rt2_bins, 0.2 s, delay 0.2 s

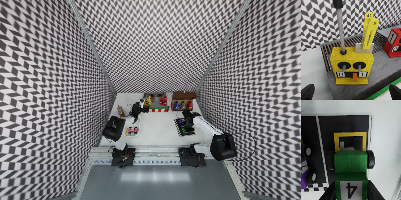R 187 -290 74, -3 -15 -99, -99 -13 4, 38. L 438 132 144, 86 -43 -29, -45 -89 0, 105. Camera -112 59 896, 63 1 -77, 0 -100 -1

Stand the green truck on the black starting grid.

0 128 128 128 128 128 128 255 128 128 128 128 128 128 0
